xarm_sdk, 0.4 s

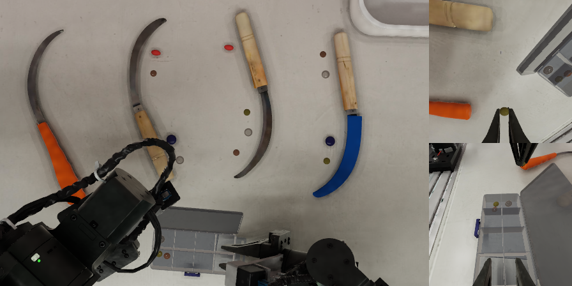R 141 -45 33, 9 88 -47, 100 -9 3, 25. L 199 125 62, 6 -6 -100, -85 -52 -2, 10. Camera 277 0 676, 7 -3 -100, 0 -100 4
right.set_servo_cartesian([141.4, -45.3, 32.7, 176.6, -62.1, 87.9])
right.set_gripper_position(223)
left.set_servo_cartesian([198.5, 125.5, 62.4, -178.9, -4.6, -58.5])
left.set_gripper_position(86)

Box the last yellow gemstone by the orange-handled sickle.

right.set_servo_cartesian([141.5, -45.1, 32.7, 176.5, -62.1, 88.0])
right.set_gripper_position(219)
left.set_servo_cartesian([148.3, 85.6, 72.5, -178.0, -10.6, -39.9])
left.set_gripper_position(31)
